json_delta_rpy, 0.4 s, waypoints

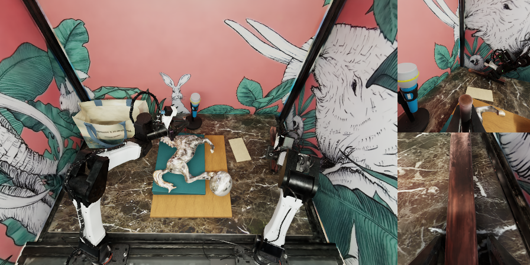R 479 -466 16, 66 -15 -73, -22 -97 0, 56. L 469 -4 250, 42 -90 -3, -91 -43 2, 9. Camera -123 -61 900, 64 0 -77, 1 -100 1

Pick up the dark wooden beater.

{"right": {"position": {"x": 8.3, "y": -0.5, "z": 3.9}, "rotation": {"roll": -0.1, "pitch": -0.9, "yaw": 0.4}}, "left": {"rotation": {"roll": 0.0, "pitch": 0.1, "yaw": 0.0}, "grip": 0.00}}
